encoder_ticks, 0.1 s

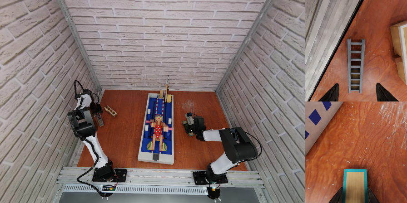R joints 7 94 29 20 -5 -5, 357 -216 18, 67 24 -71, 32 -95 -2, 31. L joints 24 122 100 -62 1 -8, 397 483 72, 9 4 -100, 53 -85 1, 55. Camera -118 50 890, 63 1 -78, 2 -100 1
2132,3120,2378,2281,1989,1996,31,2324,3433,3189,1339,2054,1960,55

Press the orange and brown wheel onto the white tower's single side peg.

2131,3122,2367,2292,1991,2000,0,2326,3453,3182,1297,2055,1984,56
